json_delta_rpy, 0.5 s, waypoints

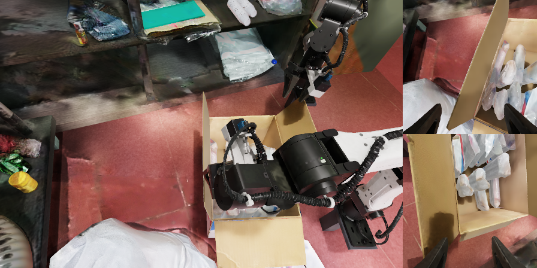R 185 -6 366, 25 38 -89, 97 -10 24, 52. L 426 258 387, 38 -55 -74, -91 -34 -22, 76. Camera 502 495 858, -5 -58 -81, -100 2 5

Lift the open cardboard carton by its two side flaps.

{"right": {"position": {"x": -59.5, "y": 107.8, "z": -5.0}, "rotation": {"roll": -8.6, "pitch": -6.0, "yaw": 3.6}, "grip": 0.68}, "left": {"position": {"x": 28.4, "y": -31.3, "z": -26.2}, "rotation": {"roll": -1.3, "pitch": -5.2, "yaw": -21.4}, "grip": 0.76}}
